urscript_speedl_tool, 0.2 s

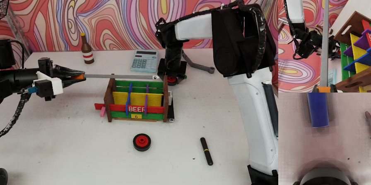R 121 481 593, 6 98 20, 96 0 -28, 54. L -166 294 389, 94 14 30, 0 91 -42, 14. Camera 495, -2 68 74, 100 3 0

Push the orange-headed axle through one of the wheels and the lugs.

speedl(in_tool([0.015, -0.002, -0.064, 0.02, 0.01, 0.00]), a=5) # right
rq_move(220) # right
speedl(in_tool([0.000, 0.000, 0.000, 0.00, 0.00, 0.00]), a=5) # left
rq_move(255) # left
